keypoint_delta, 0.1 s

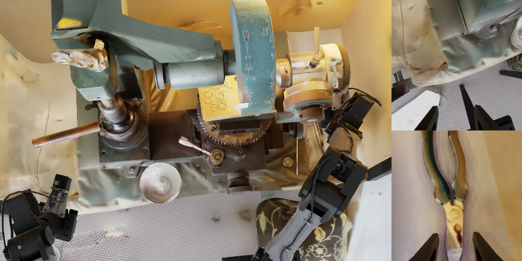R 415 1385 445, 12 80 58, 99 -10 -6, 44. L -319 1206 120, 10 91 39, 97 0 -25, 45. Camera 1367, 0 97 26, 100 0 0

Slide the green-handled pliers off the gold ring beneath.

R502502518493488517502487517 L500500500496500501504500499
